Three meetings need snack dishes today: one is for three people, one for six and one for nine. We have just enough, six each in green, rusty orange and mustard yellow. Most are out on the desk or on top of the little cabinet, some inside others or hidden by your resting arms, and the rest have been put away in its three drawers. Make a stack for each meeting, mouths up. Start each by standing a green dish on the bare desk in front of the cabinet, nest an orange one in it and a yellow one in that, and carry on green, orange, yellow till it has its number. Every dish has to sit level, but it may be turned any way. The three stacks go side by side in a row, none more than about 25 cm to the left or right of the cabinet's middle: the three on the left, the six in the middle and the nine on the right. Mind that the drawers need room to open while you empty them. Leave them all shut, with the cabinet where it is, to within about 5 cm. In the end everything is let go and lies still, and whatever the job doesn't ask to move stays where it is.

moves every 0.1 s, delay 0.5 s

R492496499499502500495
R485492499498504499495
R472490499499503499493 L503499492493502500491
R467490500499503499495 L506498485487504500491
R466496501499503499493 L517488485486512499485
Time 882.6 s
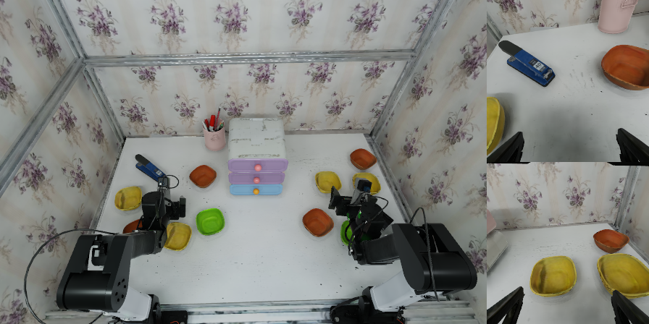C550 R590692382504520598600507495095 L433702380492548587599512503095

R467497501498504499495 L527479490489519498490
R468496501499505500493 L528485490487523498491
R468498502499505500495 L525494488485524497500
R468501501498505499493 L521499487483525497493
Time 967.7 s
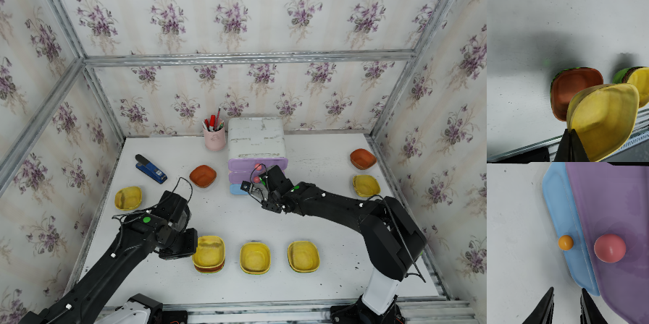C550 R522697381484579560529446579030 L464692326531594515595469502003

R504494496 L504502500
R503497498 L503501500
R502500499
R501501499
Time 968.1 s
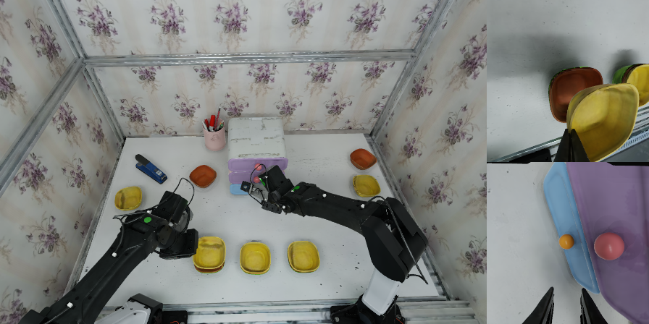C550 R522697381485579560529446579030 L465692326532594515595468499003

R501501500
hold
hold
hold
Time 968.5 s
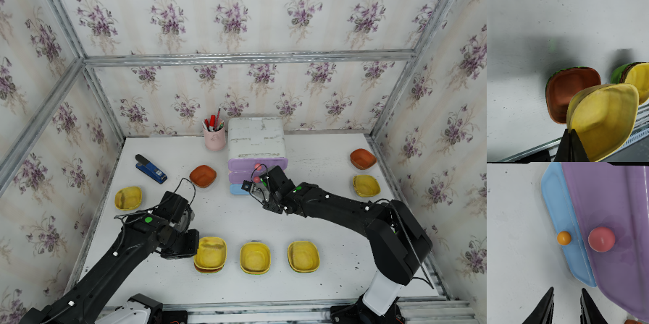C550 R523695380486578561531445578030 L465692326533593514594467498003

R508494492495503497500
R517488484490506494500
R518472485491508495500 L498506509504501497498
R514456490494509498500 L497512519508501493498
R516453491497509500500 L493521519506499494498
R519456490497509501500 L492525517505498495498
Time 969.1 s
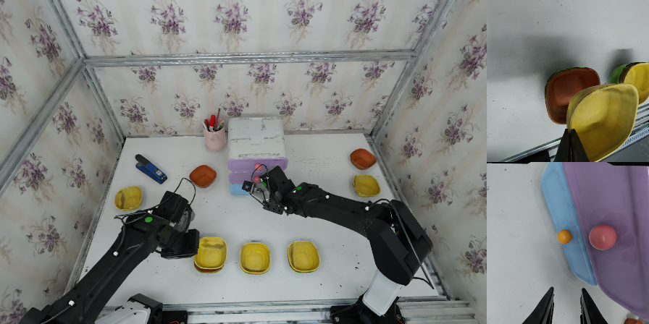C550 R524696379487579560531446578030 L466692326533593514594466498003

R526465486496509500500 L495525507501499498498
R529470486496509500500 L497525498498500499498
R534476485497509500500 L500514498
R538480485497509500500 L500506500
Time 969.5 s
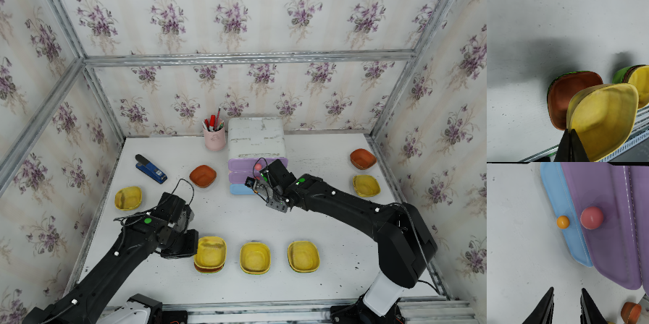C550 R528685376493583555536450579030 L464697328536592517593464498003

R539485483497508500500 L502500502502501499525
R541493481496507499500 L502500500501502499525
R542501478494506499500 L502500499501502499517
R541505477494506499500
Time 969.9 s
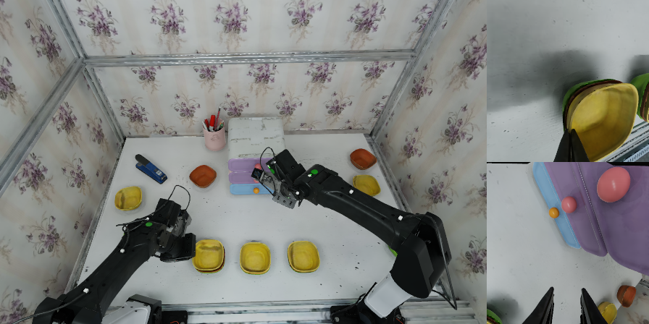C550 R535675372496584554542453578030 L462705328537592514593463500003

R539504477494505499505 L495489499500499501500
R537504476494504499505 L490477500500498502500
R536504477493503499500 L492463506508496504500
R536505476493502499500 L497454513517494505500
